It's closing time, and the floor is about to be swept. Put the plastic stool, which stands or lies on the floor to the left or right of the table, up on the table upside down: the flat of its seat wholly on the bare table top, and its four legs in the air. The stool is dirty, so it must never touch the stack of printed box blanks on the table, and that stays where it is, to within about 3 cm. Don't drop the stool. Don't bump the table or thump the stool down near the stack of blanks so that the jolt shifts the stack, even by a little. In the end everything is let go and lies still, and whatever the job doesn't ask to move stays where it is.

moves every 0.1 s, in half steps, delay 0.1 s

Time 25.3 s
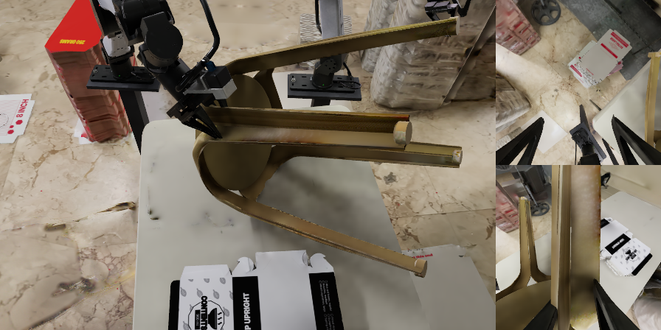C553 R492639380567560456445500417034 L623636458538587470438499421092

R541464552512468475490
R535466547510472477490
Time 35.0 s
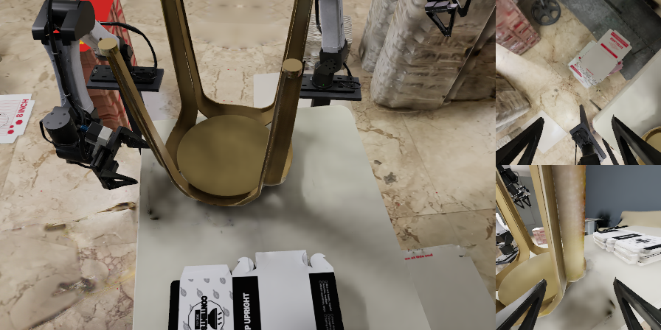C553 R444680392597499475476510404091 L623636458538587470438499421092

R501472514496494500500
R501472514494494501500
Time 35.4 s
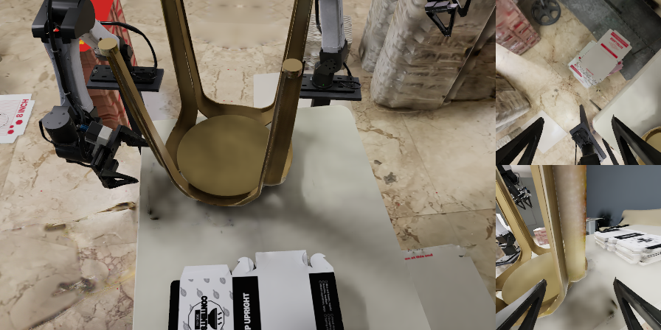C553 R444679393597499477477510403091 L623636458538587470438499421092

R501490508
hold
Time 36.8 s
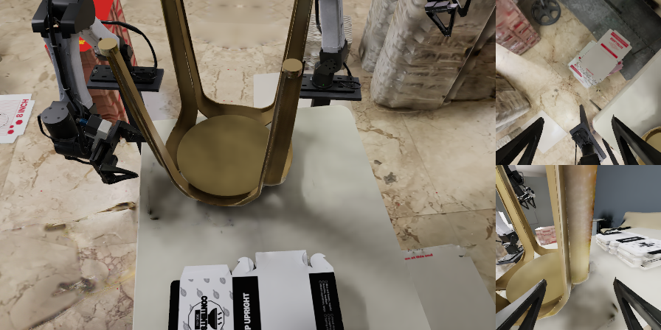C553 R444677394598499478478508403091 L623636458538587470438499421092

hold
hold
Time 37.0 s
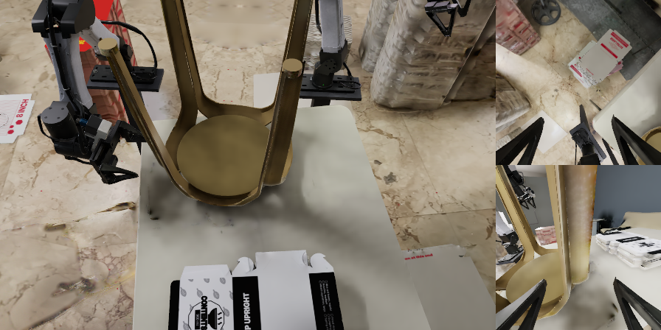C553 R444677394598499478478508403091 L623636458538587470438499421092

done
